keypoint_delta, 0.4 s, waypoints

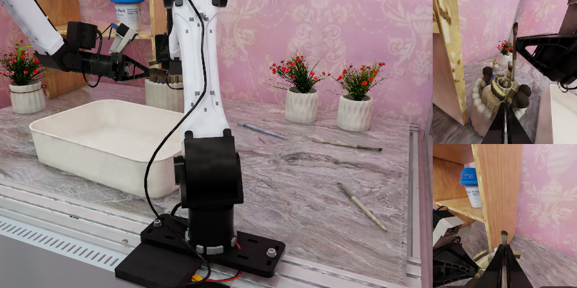R -110 169 1074, -20 0 98, 98 -1 20, 6. L -183 247 1074, 99 16 2, 7 -30 -95, 4. Camera 378, 0 39 92, 100 0 0

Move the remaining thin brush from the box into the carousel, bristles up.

R502517493503528498494528497 L499510499500506494499511501
